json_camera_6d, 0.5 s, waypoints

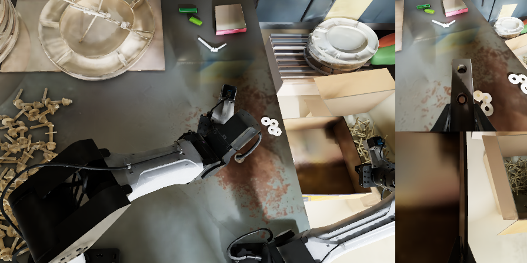R 532 124 871, -9 -7 99, 99 -7 8, 3. L 61 -39 695, 12 -47 87, 97 22 -2, 29. Camera 717, 9 -43 -90
{"right": {"position": [0.532, 0.124, 0.871], "rotation": [-0.068, -0.995, -0.078, 0.994, -0.075, 0.082], "gripper": 0.003}, "left": {"position": [0.061, -0.039, 0.695], "rotation": [0.186, -0.852, -0.490, 0.975, 0.223, -0.018], "gripper": 0.029}}

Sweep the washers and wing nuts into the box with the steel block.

{"right": {"position": [0.532, 0.124, 0.871], "rotation": [-0.068, -0.995, -0.077, 0.994, -0.075, 0.082], "gripper": 0.000}, "left": {"position": [0.038, -0.027, 0.742], "rotation": [0.017, -0.889, -0.458, 0.958, -0.116, 0.261], "gripper": 0.019}}
